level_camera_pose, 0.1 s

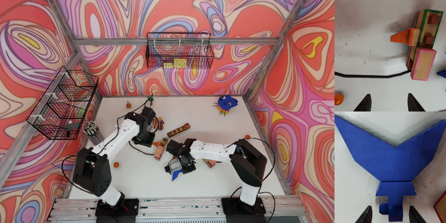R 105 866 304, 7 100 4, -32 -2 95, 46. L -110 757 390, 5 99 9, 96 -2 -27, 46. Camera 891, 0 78 63, 100 0 0
R526716326507600504468498595046 L473689348505599509596498473046

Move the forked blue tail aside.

R527718325508600503467500594046 L473689347505599509596498473046
